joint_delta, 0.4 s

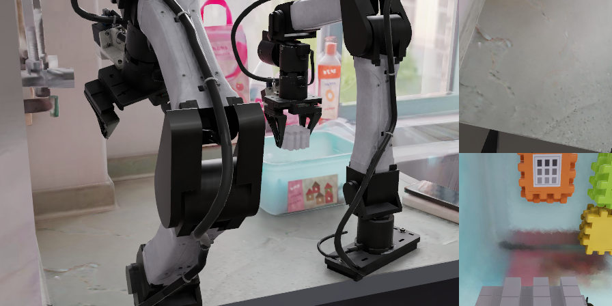R joints -17 92 77 -77 0 2, 264 -307 145, -1 1 -100, -31 -95 -1, 54. L joints -24 44 78 -87 0 -19, 133 172 304, 56 -25 -79, -15 -97 20, 92. Camera -646 738 558, 69 -66 -30, -69 -72 0

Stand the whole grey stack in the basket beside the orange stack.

R500494496502506504490
